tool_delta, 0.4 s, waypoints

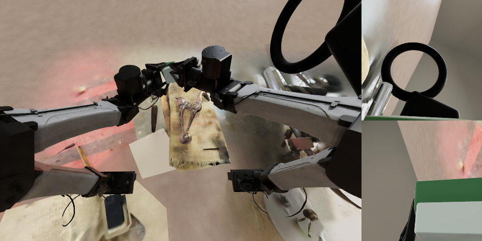R -30 366 344, -75 28 60, 9 94 -33, 28. L -61 411 362, 53 27 80, -13 -91 39, 75. Camera 857, 0 93 35, 100 0 0

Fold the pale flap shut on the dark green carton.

R514528511493502497499 L497503500499498500495
